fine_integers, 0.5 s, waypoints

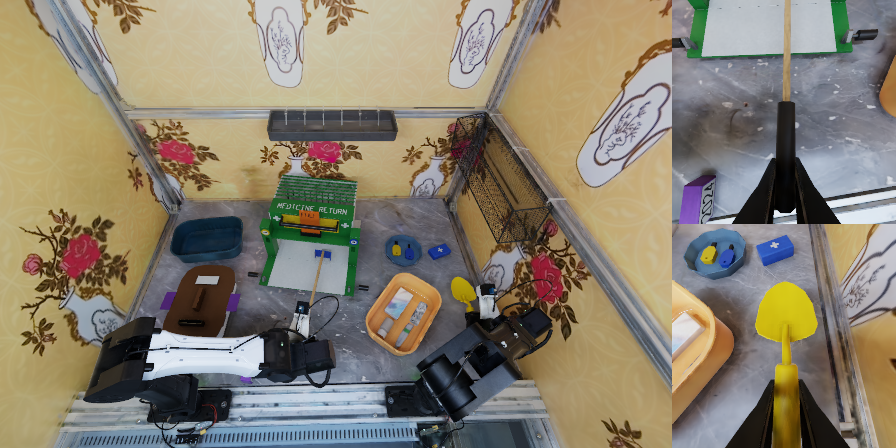R 201 -478 67, 66 1 -75, -3 -100 -4, 23. L 135 16 94, 57 -8 -82, -18 -98 -3, 18. Camera -130 -64 895, 64 -2 -77, -2 -100 1
20143,-47821,6691,-29168,676,-11004,2309,13459,1608,9395,29583,-2845,9325,1786

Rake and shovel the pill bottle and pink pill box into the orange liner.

20201,-47816,6869,-29176,598,-11113,0,25127,-3277,9869,29394,-2339,9557,0
